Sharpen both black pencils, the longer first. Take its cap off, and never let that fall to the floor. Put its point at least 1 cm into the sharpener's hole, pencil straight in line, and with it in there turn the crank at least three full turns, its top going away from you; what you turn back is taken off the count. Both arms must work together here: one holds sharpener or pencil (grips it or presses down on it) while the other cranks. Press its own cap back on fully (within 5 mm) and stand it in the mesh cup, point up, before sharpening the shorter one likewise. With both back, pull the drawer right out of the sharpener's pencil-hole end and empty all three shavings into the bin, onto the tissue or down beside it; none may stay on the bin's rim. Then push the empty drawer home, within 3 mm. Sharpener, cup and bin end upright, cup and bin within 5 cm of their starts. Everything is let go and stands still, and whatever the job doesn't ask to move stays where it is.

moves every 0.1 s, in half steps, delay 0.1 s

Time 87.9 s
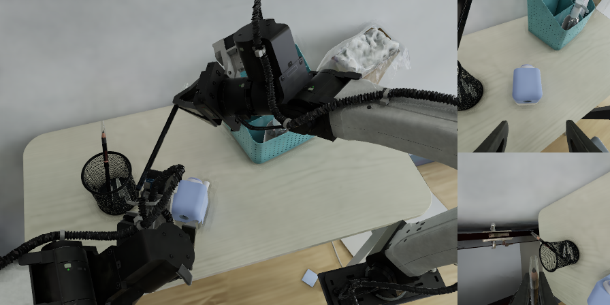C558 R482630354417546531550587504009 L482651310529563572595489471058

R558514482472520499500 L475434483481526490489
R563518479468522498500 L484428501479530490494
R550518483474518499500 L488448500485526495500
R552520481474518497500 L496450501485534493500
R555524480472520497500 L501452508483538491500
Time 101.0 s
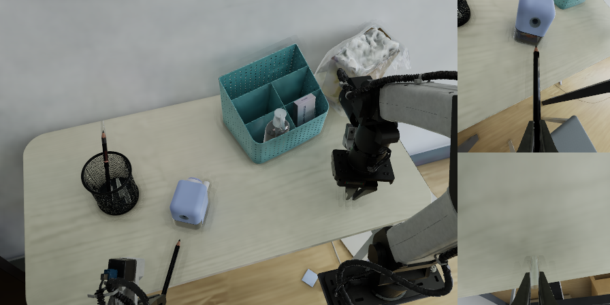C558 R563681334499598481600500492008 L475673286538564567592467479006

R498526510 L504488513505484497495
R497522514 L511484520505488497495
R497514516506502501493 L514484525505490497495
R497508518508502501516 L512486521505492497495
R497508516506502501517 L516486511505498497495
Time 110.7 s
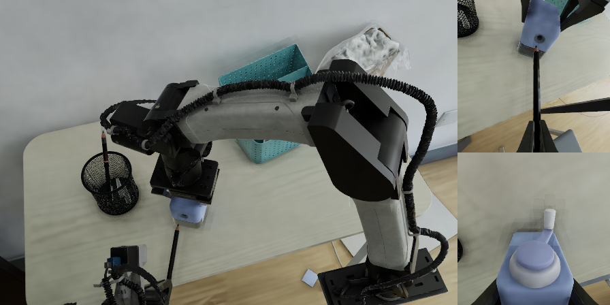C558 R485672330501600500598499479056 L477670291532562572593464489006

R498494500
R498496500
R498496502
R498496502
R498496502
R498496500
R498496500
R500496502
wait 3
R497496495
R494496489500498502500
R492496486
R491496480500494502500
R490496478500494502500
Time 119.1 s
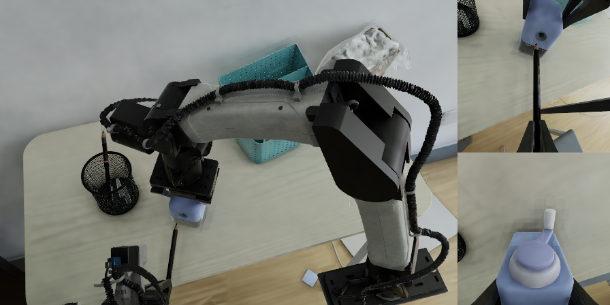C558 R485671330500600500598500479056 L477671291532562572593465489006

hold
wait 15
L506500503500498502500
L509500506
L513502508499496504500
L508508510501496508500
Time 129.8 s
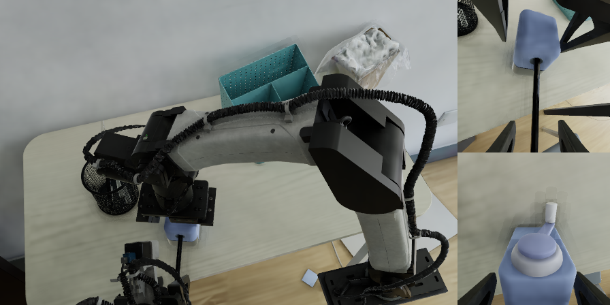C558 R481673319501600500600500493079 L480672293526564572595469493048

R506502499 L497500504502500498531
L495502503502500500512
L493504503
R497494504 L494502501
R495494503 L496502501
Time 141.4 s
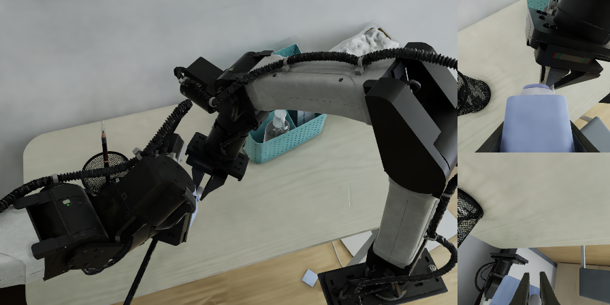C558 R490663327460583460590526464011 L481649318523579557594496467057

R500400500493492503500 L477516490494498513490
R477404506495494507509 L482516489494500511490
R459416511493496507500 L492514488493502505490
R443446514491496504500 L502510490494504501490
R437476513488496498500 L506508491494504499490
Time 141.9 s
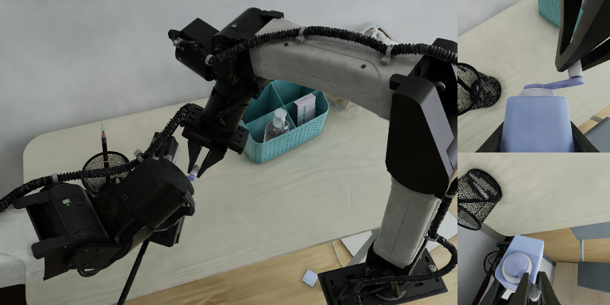C558 R487646330459583461590528466012 L477650318516580558595503469057

R428506513489498496500 L508506491494504497490
R420516514492500501500 L513504494497504495490
R416530513495502503500 L519500497499504492490
R414544513497502506500 L522492502502504490490
R421562508497502506500 L526486505504504489490
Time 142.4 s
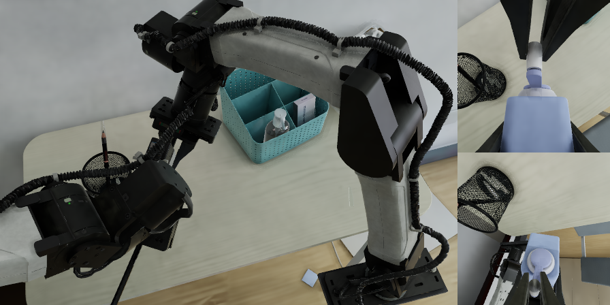C558 R477647332464583457591522466012 L474654316511584554595507470057

R423576508501500508500 L526478511506502487490
R441586501501500508500 L524474515510500488490
R458594494499500506500 L521474518512500488490
R471580493 L519474518512500490490
R486574489 L513476519512498492490
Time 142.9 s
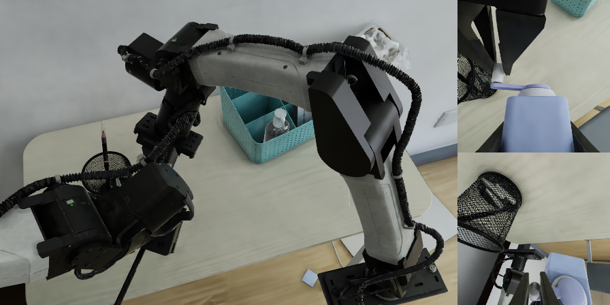C558 R470657332462582457591524466012 L476655315515585551594503467057

R494568487 L507478516509496494490
R501568484 L505480515509498496490
R496546489 L502482511507498497490
R498528491503498507500 L501486508506498499490
R499518494505498507500 L499488506
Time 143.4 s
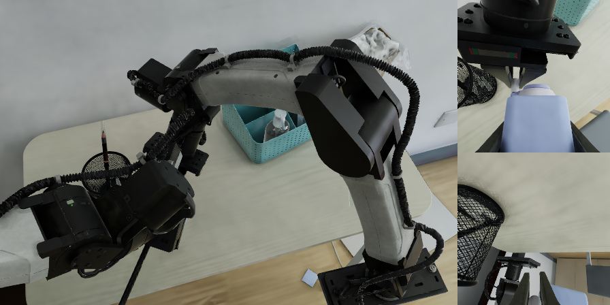C558 R472667329463581455591522465011 L477653316517583553595501468057

R506516491503498507500 L497488504
R506508491503498507500 L492498499
R508500491503498505500 L483512491495500507490
R507498493 L482516489494500509490
R510500492 L482518489494500509490
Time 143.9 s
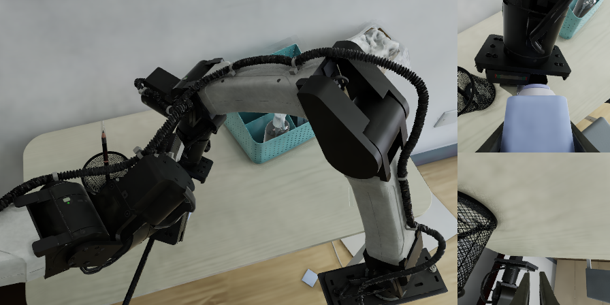C558 R474671328462581456591524465010 L479650319520580557595499468057

R509502494 L482518489494500509490
R507502495 L483518491494500509490
L483516491495500507490
L487514494495500505490
L491512494
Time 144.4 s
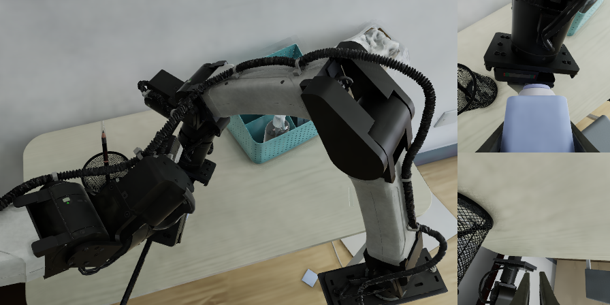C558 R475671327462581456591524465010 L478650318519581556595500468057

L492510497
L496508497
L500504500
hold
hold
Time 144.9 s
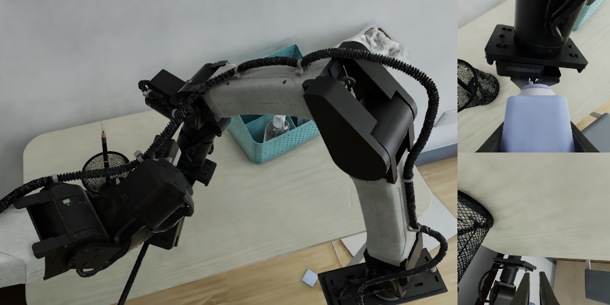C558 R475671327461581457591525465010 L477652317517582555595502468057

hold
R524498492
R550496485
R566480482
R567466488
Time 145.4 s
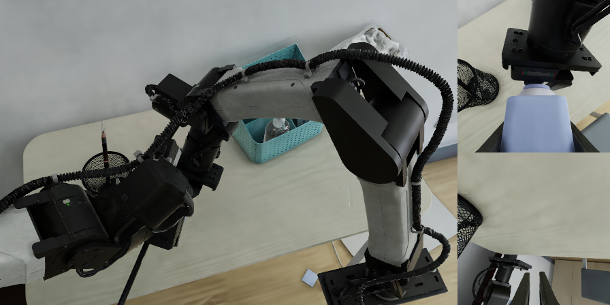C558 R480671325462581456591525467010 L477652317517582555595502468057

R560448497
R562442495
R549434499494500497500
R538428501493500495500
R521424506491500494500
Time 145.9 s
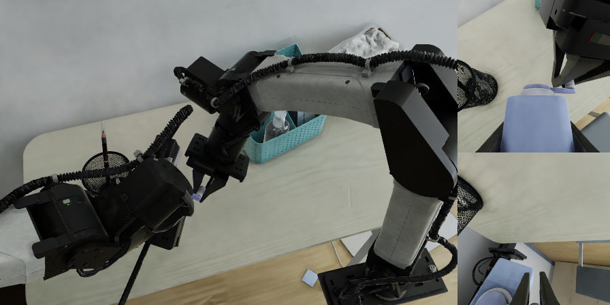C558 R489660325459581459590529467011 L478652317519582555594500467057

R506418509493498495500 L494502499
R488424512493498495500 L494502499
R473436513491500494500 L492502499
R457460514487500492500 L490506498499498506490
R443480514487500492500 L491512494497498508490
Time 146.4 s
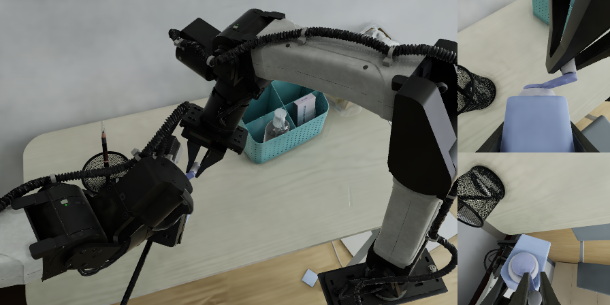C558 R487646330458582461590530468011 L479650318520580557595499468057

R428498515489502494500 L494512491493500505490
R418512513491502496500 L498512489493502503490
R416530513492502499500 L504510491494502501490
R419546511494504501500 L511504496496502497490
R425564511495504503500 L518500499499504492490
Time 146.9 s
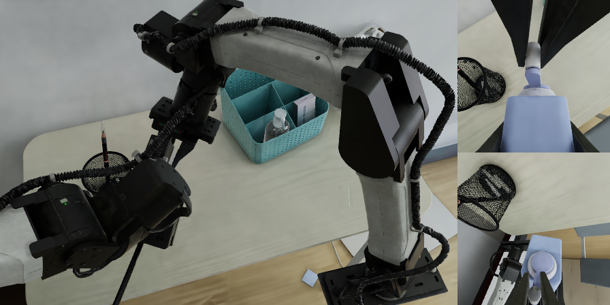C558 R477647332463582457591524468011 L474652317513582556595506470057

R427576509497504504500 L522492504502504490490
R438588505499504506500 L523486510506502489490
R456598498 L520482512508500489490
R482600489 L518482513510500490490
R501598484 L511482516511498494490
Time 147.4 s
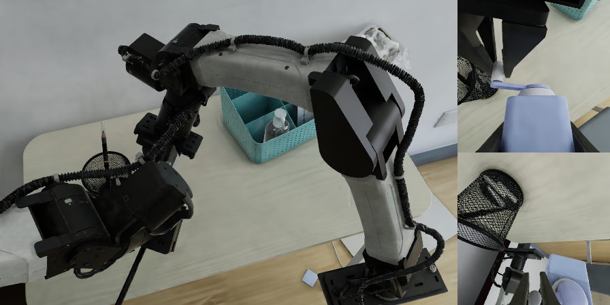C558 R470658331461581457591526467011 L476654315516584551595502467057

R522578480 L503486515509496498490
R535554478 L494490511506496501490
R542518483503502507500 L492494509506496503490
R547492488504502509500 L489496504
R552472491505500507500 L489498502
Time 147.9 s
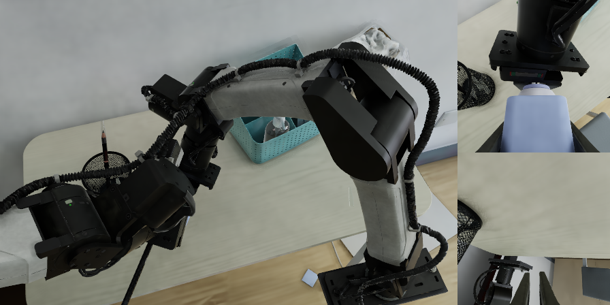C558 R479672325463581455591522466010 L479652317519582555595500467057

R559464490 L489498502
R556452492 L490500500
R559444490 L492500499
R550436495493500495500 L495502495
R541430497493500495500 L497502493
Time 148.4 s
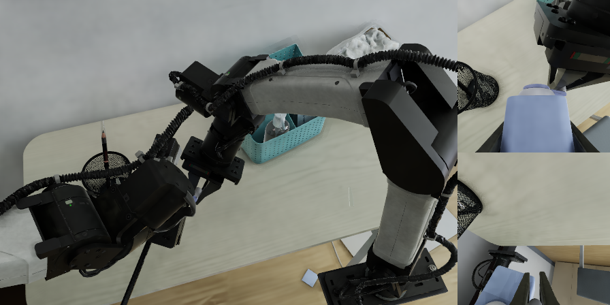C558 R488663325458581459590529467010 L478651318517581557595502469057

R524426502491498492500 L497502493
R511422506489498492500 L495502495
R492428511489500492500 L493506495
R477442512490500490500 L491508494
R461468513486500489500 L489512492495502505490
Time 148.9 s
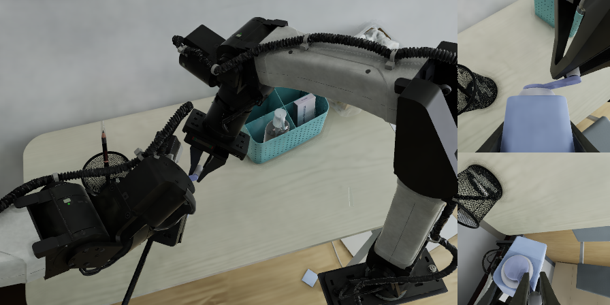C558 R488648329457581461589532468011 L479650318519580558595500469057

R445482514486500489500 L492518490493502507490
R434502516487502492500 L494520489491502504490
R422514516491502494500 L498518487491504502490
R420532514492504497500 L504516491494504501490
R418548513494504499500 L509510494496504497490
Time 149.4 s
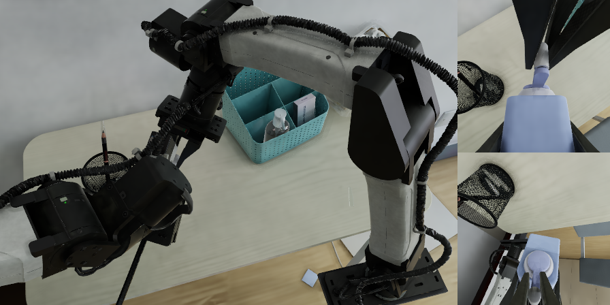C558 R480645332461582457591526468011 L476650318515581557595504470057

R425564511 L514504499499504494490
R427578509 L518496503501504492490
R442588508499504506500 L521488508504502491490
R457600500 L520484512506500491490
R481602490 L518484513508500491490
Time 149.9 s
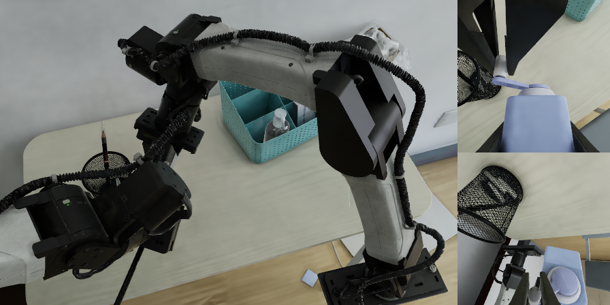C558 R471653332462582456591525467011 L475654316514584552595504468057

R499602486 L513480517511498494490
R522586482 L507480516511496496490
R539564479 L497484514508496499490
R546526482 L494488511506496501490
R551498487507502507500 L494490509506496501490
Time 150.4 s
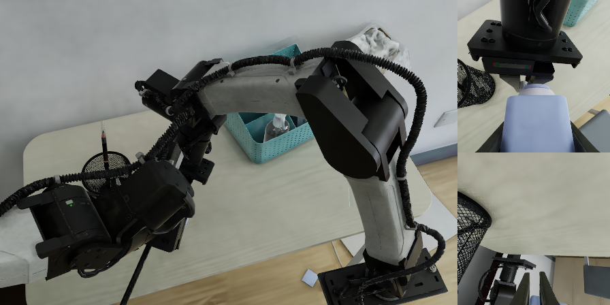C558 R476671326464581453591521465010 L478653316518583553594500467057

R552474493507500507500 L493492505
R560464495505500505500 L491494502
R558452494 L492496501
R560446493 L494500499
R549438497495500493500 L495502495
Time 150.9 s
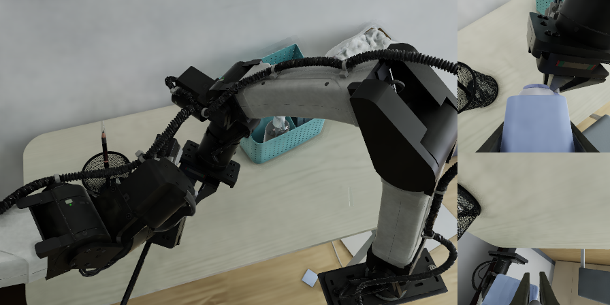C558 R486665325458581458590529467010 L478651318517581556595502468057

R537432499493500493500 L495504493
R515432505492498490500 L495504493
R500430510492498490500 L495504493
R499450508491500492500 L495506493
R504480501492500490500 L495510493495500503490
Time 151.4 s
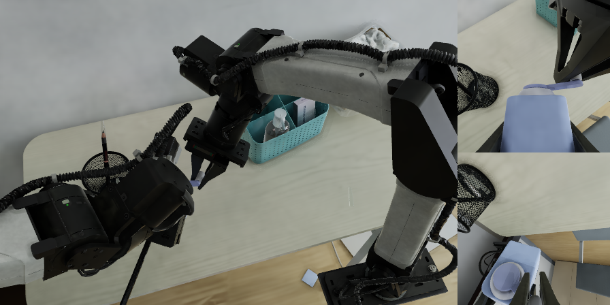C558 R488651327457581460589531468011 L478650318518580557595501468057

R509506494488500488500 L493514493493500505490
R509508494488500488500 L493516493493500505490
R509508494488500490500 L493514493495500505490
R509508496488500490500 L493514493495500505490
R507508495490500490500 L493514495495500505490
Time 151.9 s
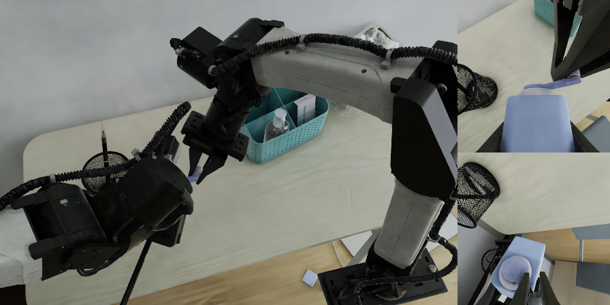C558 R488649327458581459590530468011 L478650318519580557595500468057

R507506497493502493500 L492512497495500505490
R506504499497502495500 L494510497
R506502501 L498508498
R506502501 L496508497
R506502501 L496508499
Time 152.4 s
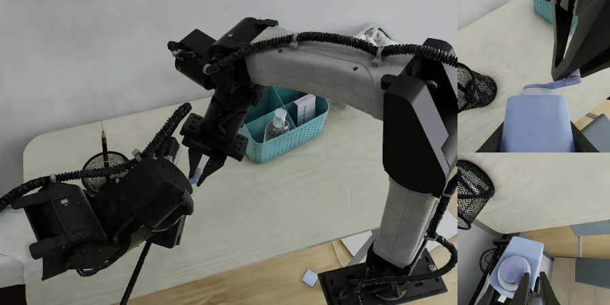C558 R488650327460581456591527467011 L478650317519581556595500467057

R504502501 L496506499
R504502501 L496506497
R504500499 L496506497
L494504497
L494504497
L494504497
L494504497
L494504497
L494504497
L494504497
R502502498500500500521 L496504497
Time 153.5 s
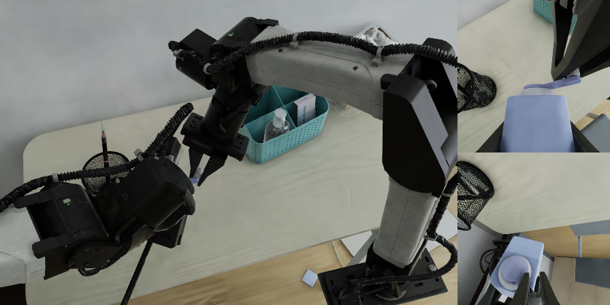C558 R489650327460581456591526467011 L479651317519581556595500467057

R502500498500500500521 L496504497
R498500500502500502512 L504498503
R489496502 L520484514508500487490
R489496502503498505500 L523480517511500486490
R487494502503498505500 L523480517511500486490
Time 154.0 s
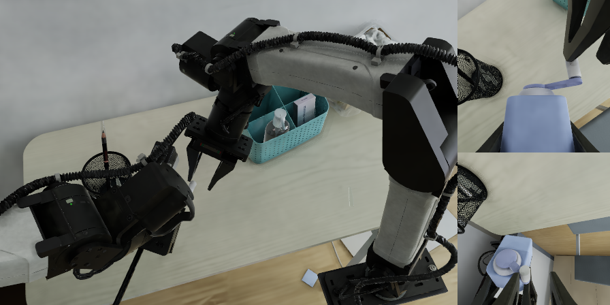C558 R491651326462581455591523465031 L475654315512585551594506467057

R494490521503498505500 L523480517511500486490
R501484541503500505500 L521480516510500488490
R507482560510498500508 L524498527514496488490
R512490569514496492508 L525516539518494489490
R513510559520492479505 L527538552522492490490
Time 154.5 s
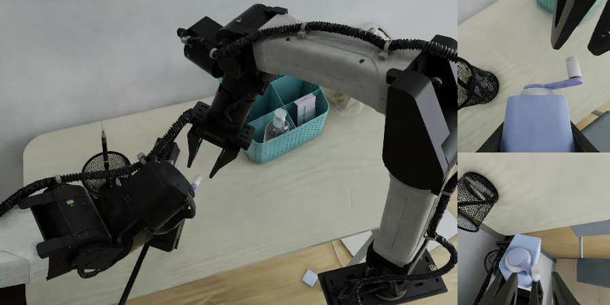C558 R491647332460582459590527465037 L477653317517582555595502468057

R515524550524490472500 L533550561526490493490
R518530546529490467500 L536550568528488491490
R516530548531492463500 L537542574533488488490
R514530547534492461500 L534532569531488487490
R510532545534492461500 L531526563529490487490
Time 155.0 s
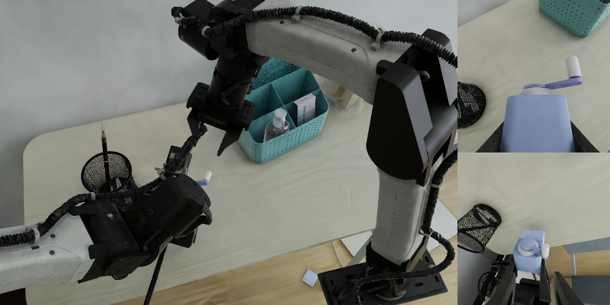C558 R494648342471591472593520469039 L481665324515576564596504473057

R514532547536492462500 L526518547522494490490
R513532549536494460500 L516516535518496493490
R512528547533496463500 L510516524513496496490
R508526542528498469500 L505522517509498498490
R508522532518500477500 L501516514506498499490
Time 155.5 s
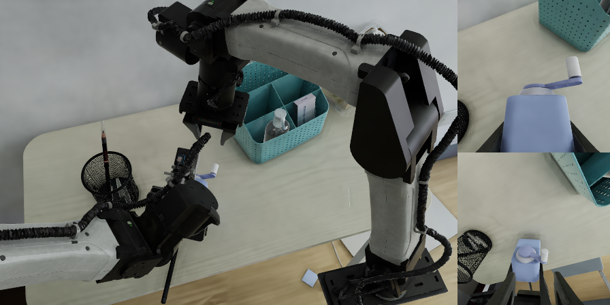C558 R495651349491599493597507478039 L485672331517568572597501476057

R504518523511500484500 L500510510
R499514516506500487500 L500502510504498501527
R496514511504500491500 L500502510504498501527
R494514509501500492500 L498504510504498503523
R495514505501500492500 L497508506
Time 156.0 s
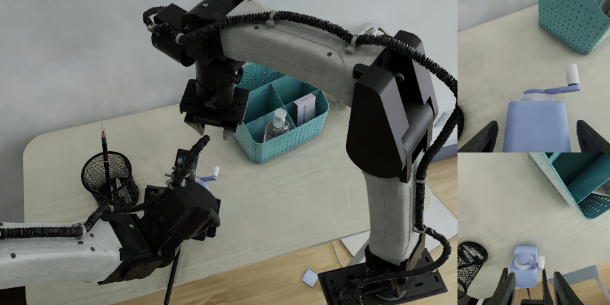C558 R497652352497600499598503478039 L486672332518565574597500477082

R495512503501500494500 L495512503
R498506502 L496510501
L498506502
hold
L495500481
